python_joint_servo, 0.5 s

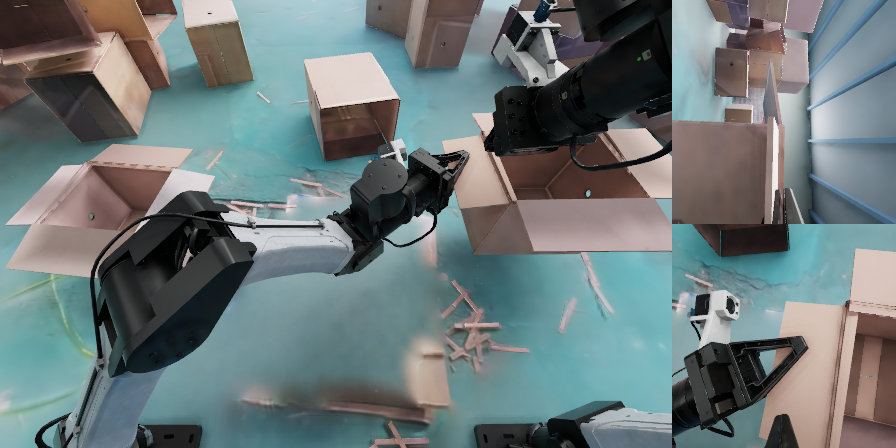R joints 16 86 101 -72 0 8, 343 -212 297, 52 16 -84, 16 -98 -8, 0. L joints -52 133 88 53 2 -97, 399 -211 220, 58 -80 15, 1 19 98, 3. Camera 37 -7 554, 57 1 -82, 0 -100 -2
right.servo_j([0.281, 1.502, 1.760, -1.255, 0.002, 0.137])
right.gripper.move(0.000)
left.servo_j([-0.915, 2.313, 1.538, 0.925, 0.028, -1.695])
left.gripper.move(0.003)

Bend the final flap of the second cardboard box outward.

right.servo_j([0.283, 1.508, 1.760, -1.255, 0.001, 0.135])
right.gripper.move(0.001)
left.servo_j([-0.946, 2.510, 1.713, 0.918, -0.026, -1.688])
left.gripper.move(0.000)
